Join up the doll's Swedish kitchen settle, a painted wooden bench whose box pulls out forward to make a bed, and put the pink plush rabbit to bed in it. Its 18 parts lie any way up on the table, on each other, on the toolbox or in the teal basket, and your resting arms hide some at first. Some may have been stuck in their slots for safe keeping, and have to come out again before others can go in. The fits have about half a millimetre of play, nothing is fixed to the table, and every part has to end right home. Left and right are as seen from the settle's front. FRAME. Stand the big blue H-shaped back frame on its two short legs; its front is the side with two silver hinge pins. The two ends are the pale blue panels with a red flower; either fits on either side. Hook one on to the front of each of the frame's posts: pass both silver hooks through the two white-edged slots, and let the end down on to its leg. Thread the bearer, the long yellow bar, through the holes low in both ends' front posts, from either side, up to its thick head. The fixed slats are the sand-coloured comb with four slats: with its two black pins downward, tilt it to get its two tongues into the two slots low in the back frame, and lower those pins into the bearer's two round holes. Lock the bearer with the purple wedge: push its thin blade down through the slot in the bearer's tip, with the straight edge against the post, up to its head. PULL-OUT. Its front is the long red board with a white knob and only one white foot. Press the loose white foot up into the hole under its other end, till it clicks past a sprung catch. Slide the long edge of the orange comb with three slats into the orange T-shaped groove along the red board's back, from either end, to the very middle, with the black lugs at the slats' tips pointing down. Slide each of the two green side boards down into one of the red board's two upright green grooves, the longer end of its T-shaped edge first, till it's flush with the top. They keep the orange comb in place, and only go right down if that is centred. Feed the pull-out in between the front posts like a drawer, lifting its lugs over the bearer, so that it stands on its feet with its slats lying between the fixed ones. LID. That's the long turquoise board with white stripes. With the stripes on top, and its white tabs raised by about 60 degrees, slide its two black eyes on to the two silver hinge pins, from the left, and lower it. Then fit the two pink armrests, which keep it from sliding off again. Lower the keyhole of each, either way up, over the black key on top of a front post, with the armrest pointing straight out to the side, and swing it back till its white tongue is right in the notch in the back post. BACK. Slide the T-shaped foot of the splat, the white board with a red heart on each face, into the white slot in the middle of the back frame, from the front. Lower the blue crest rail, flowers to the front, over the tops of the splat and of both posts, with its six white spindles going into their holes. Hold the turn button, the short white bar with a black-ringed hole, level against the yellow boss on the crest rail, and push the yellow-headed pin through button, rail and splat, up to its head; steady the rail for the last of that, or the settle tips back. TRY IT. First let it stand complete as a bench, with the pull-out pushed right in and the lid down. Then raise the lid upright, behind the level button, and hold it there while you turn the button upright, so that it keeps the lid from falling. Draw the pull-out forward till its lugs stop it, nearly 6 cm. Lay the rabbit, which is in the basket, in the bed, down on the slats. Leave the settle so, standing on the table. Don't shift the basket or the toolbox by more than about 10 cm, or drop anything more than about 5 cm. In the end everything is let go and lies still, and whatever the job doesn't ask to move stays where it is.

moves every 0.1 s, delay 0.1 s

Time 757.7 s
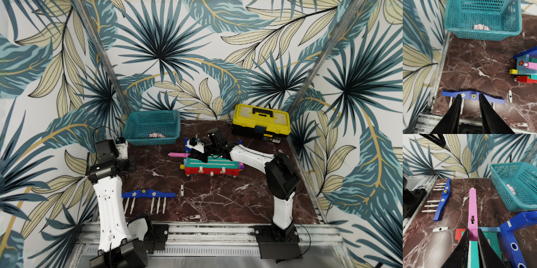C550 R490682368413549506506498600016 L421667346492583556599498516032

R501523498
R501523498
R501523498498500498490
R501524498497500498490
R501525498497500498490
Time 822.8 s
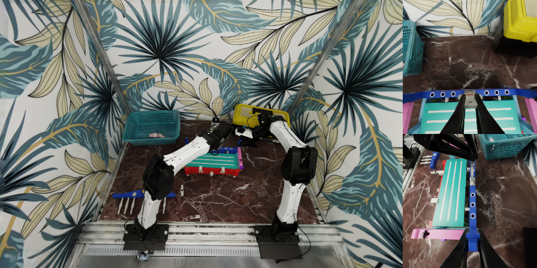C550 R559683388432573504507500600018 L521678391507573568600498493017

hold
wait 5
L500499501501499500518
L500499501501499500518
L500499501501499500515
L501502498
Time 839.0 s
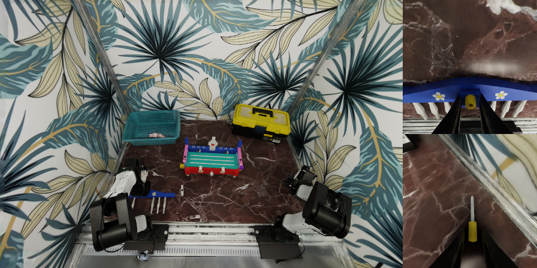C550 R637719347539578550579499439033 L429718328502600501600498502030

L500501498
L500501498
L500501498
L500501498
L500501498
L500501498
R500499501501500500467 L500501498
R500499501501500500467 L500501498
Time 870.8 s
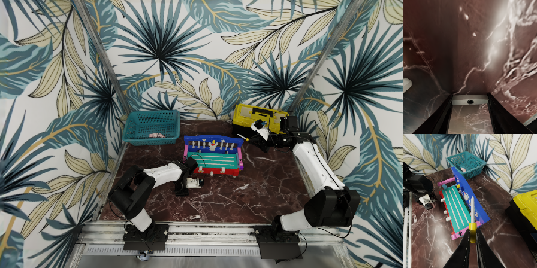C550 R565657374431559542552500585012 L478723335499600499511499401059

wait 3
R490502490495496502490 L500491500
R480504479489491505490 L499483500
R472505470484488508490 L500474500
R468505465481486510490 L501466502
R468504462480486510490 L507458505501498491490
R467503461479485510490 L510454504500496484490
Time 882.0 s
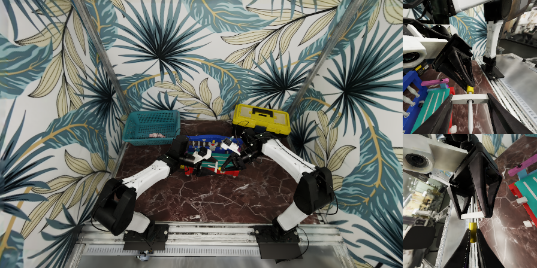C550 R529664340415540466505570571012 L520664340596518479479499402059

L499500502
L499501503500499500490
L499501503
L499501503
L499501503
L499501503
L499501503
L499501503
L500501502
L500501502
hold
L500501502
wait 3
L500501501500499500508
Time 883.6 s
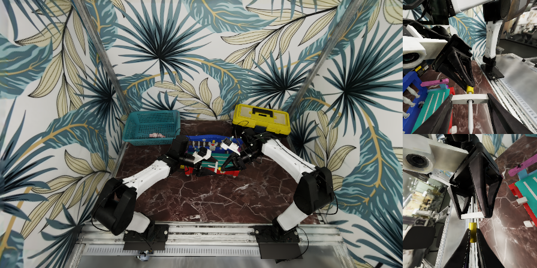C550 R529664340415540466505570571012 L520664340596517479478499402059

hold
hold
hold
hold
hold
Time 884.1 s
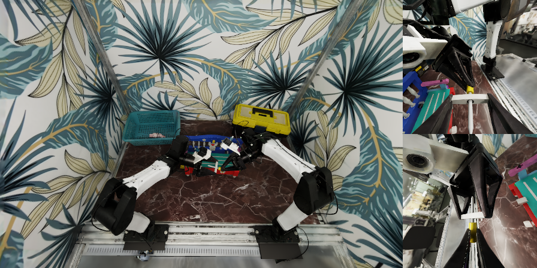C550 R528664340415540467505570571012 L520664340596517479479499402059

L500501501500499501514
hold
L500500501500499501494
L500500501500499500486
L500500502500499500493
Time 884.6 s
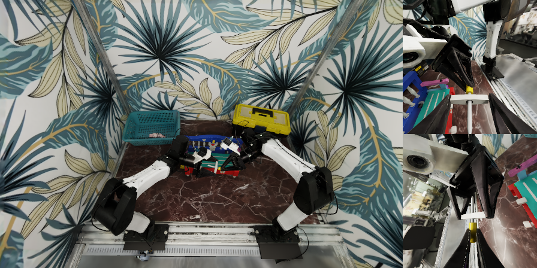C550 R528664340415540467505570572012 L520664340596517479479499402063

hold
hold
hold
hold
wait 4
L500500500501500500506
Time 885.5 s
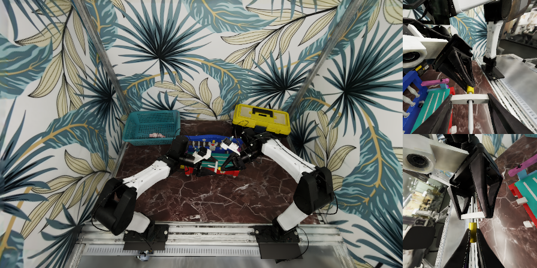C550 R528664340415540467505570571012 L520664340596517479479498402060

L500500500501500500506
hold
hold
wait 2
L500500500500500500508
L500500500500500500508
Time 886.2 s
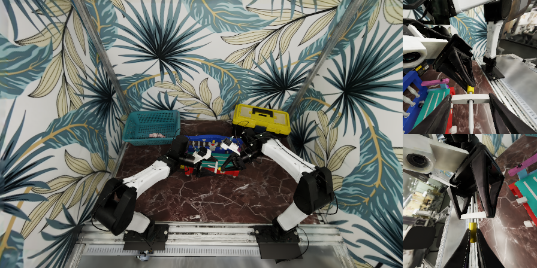C550 R528664340415540466505570571012 L520664340596517479479498402067

hold
hold
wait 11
L490498502
L480497504
L472495504
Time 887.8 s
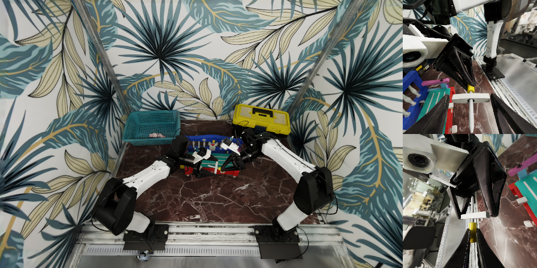C550 R528664340415540466505570571012 L519664341596517480480499402073

L470490501
L470484498501504498500
L470483496501504498500
L481483507500503501468
L493485518499501504468
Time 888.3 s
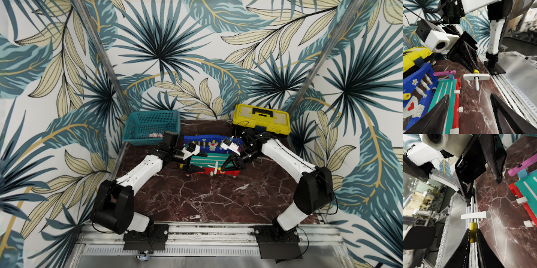C550 R528664340415540466505570571012 L508663346597520484484500401065

L501489524498500506483
R500501502500503500490 L502495529497498509500
R499501504500506500490 L501498535497496511500
R499502504500507500490 L499499534497495511500
R498499505501509500490 L497502536497494513500
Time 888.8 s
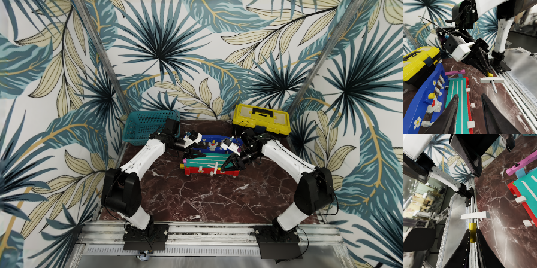C550 R528665340414540468507571570012 L509658359595527486485503401041

R498498507502511500490 L495504537497494515500
R498499508502511500490 L496505535497495515500
R497500511503514500490 L492509535496495517500
R496501514503516499490 L489513534496495518500
R496501514503515499490 L489513528496496516500
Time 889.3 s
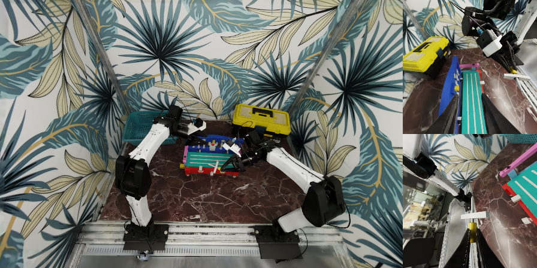C550 R529666340411539478516573566012 L509657375590542493491504401041

R495499518504518499490 L485519525495496518500
R494499520504520499490 L482522525494497521500
R493501520504524498490 L478526525495498523500
R492498523505526499490 L473532521494498524500
R492497526505528499490 L477528505492499519500
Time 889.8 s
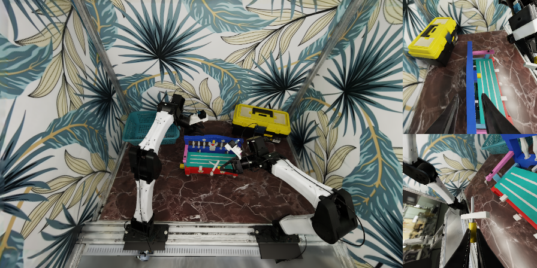C550 R528668342409542496531573560012 L506661391579561500494507400041

R493495529504530499490 L483520495492499512500
R493494530504531500490 L490511489492500507500
R494494531504532500490 L494506491494500504500
R495494531504533500490 L496503493495500502500
R496493532504534500490 L497504495496500501500
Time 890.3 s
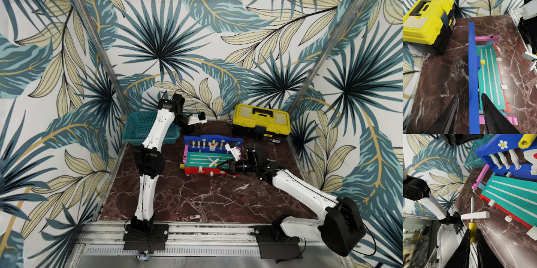C550 R525671346414547521551572547012 L501666392571570498494503400041

R498491532504534501490 L498504497496500501500
R499490532504534501490 L498504499
R501490531504533502490 L499503500
R501491530504532502490
R500492531503531502490
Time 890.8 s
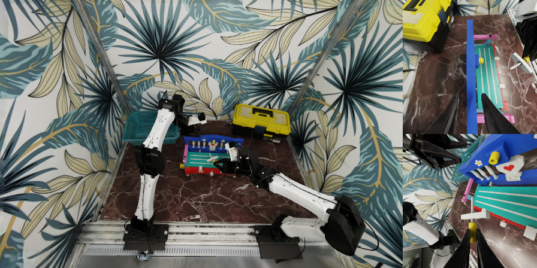C550 R522673351427551545566570527012 L501667391570571496494499400041

R500492530503530502490
R501486526504524503490
R500480525506522504490
R500479524506521505490
R499482521505518504490
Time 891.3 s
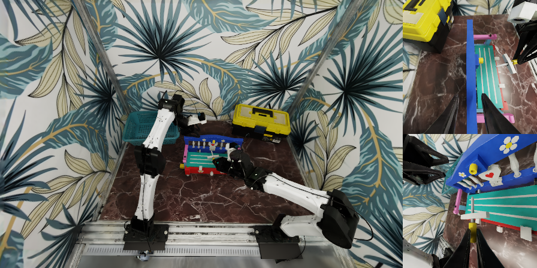C550 R522676355442555560573568508012 L501667391570571495494499400041

R499484519504518504490
R499484519504518503490
R499485516505515503490
R501485513505511503490
R503486511505509503490 L500498499
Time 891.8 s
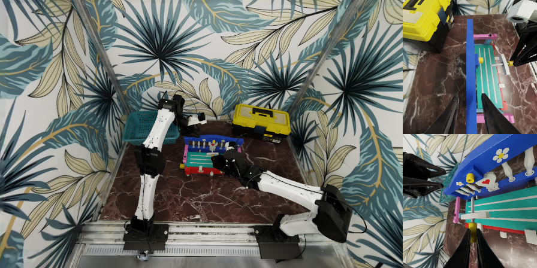C550 R520675359450556566573568498012 L501667391570571495494499400041

R502486510505507503490 L500498499
R501485510506506503490 L500498500
R500485509506506503490 L500497500
R499485508505505503490 L500498500
R498487507505504503490 L500498500
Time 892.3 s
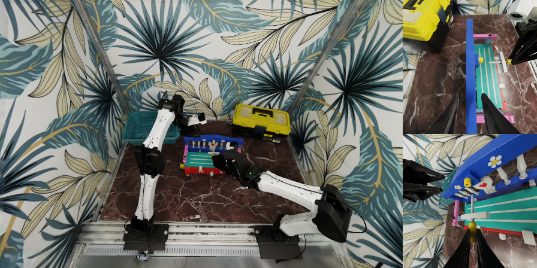C550 R521675360453555569573568495012 L501667391570571495494499400041

R498491505503502502490 L500497500
R499497502 L500498500
L500498500
L500498500
L500498500
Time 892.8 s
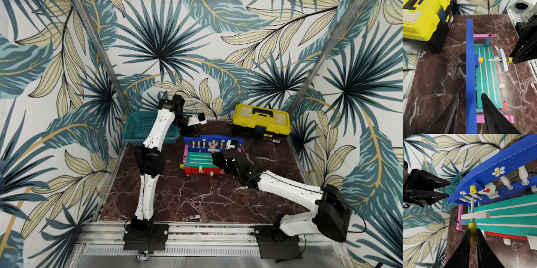C550 R521672361454551573572570496012 L501667391570571495494499400041

L500498500
L500498500
L500498500
L500498500
L500498500
L500498500
L500498500
L500498500
L500498500
L500498500
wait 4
L502484495504500499500
L503469490508501498500
L507476491507501498500
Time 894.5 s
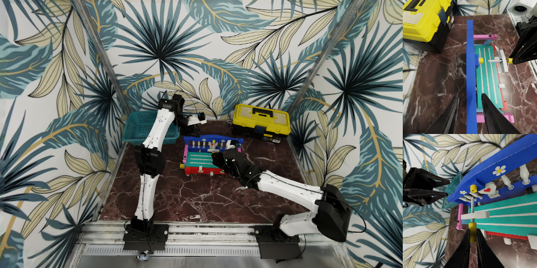C550 R521672361454551572571570496012 L501665391570571496494501400041

L511490494504501499500
L512512500498501501500
L512525504495501502500
L509529506494500502500
L507531508493500502500
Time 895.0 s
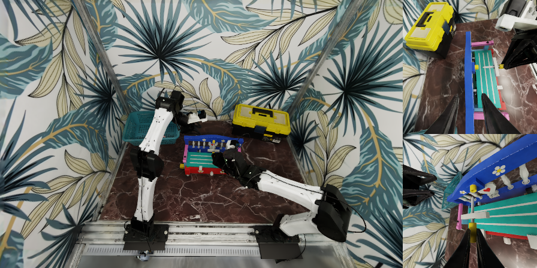C550 R521672361454552572572570496012 L502658389572569501494508401041

L507533508492500503500
L507532507493500503500
L506528506493500503500
L506525504494500502500
L506525504494500502500
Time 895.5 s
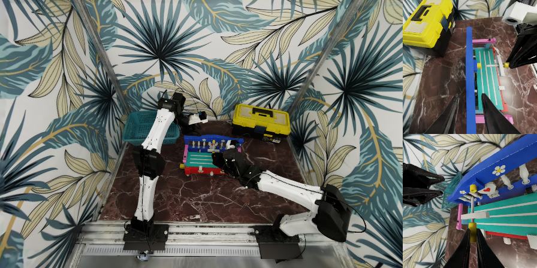C550 R521672361454552572572570496012 L502663390571570498494504400041

L506524503494500502500
L506523502494500502500
L506523502495501502500
L506523502495501502500
L506523502495501502500
L505521502495500502500
L502513502497500502500
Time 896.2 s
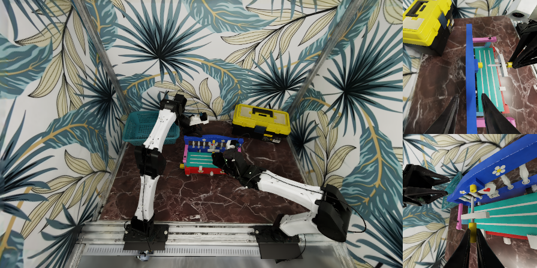C550 R521672361454552572572570496012 L504667391571571496493501400041

L500504501
L499498501
L499496500
L499496500
L499496500
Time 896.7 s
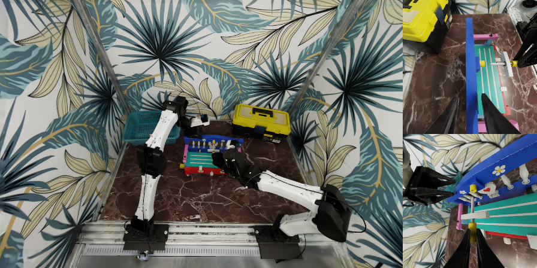C550 R521672361454552572572570496012 L504670391570572494493498400041

L500496500
L500497499
hold
L499502498
L499502498
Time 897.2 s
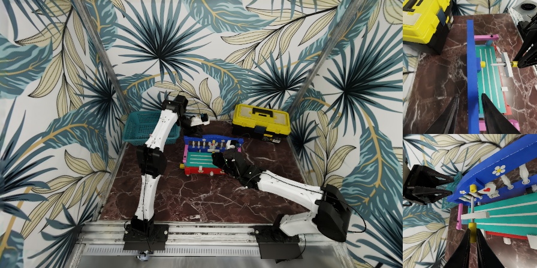C550 R521672361454552572572570496012 L504669392570571496493500400041

L499502498
L500501499
hold
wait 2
L505504499
L508508498
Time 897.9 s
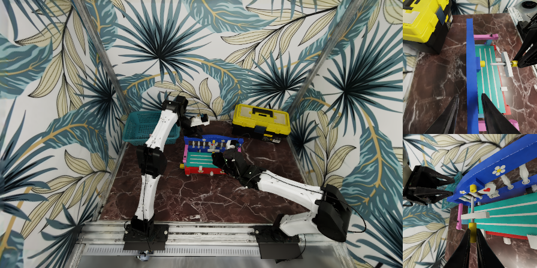C550 R521672361454552572572570496012 L504670391569572494493499400041

L510510498
L511501501503500499500
L509492503506499498500
L507490503506499498500
L506492502505499498500
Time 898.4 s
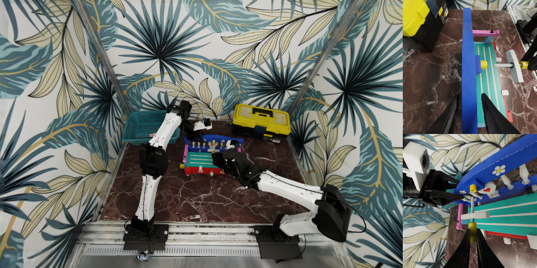C550 R521672361454552572572570496012 L507677389568572490493493400041

L506493502505499498500
L506494502505500498500
L505492502505500498500
L504489503505500498500
L502488502505500499500
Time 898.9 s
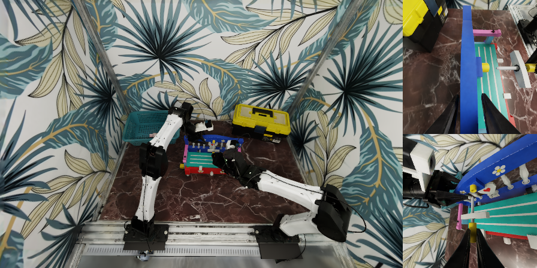C550 R521672361454552572572570496012 L509679389569572491493494400041

L501488501504500499500
L501488501504500499500
L501487501504500499500
L501488501504500499500
L501489502504500499500
L501493502
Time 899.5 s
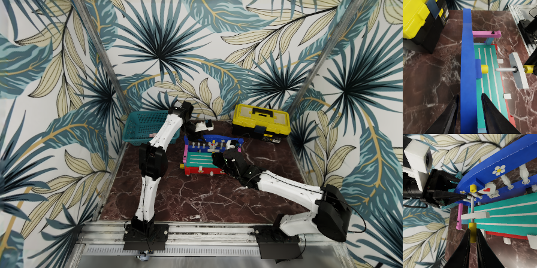C550 R521672361454552572572570496012 L509677389569572492493496400041

L500497502
hold
L500500501500500500460
L500500501500500500460
L500501500499500500483
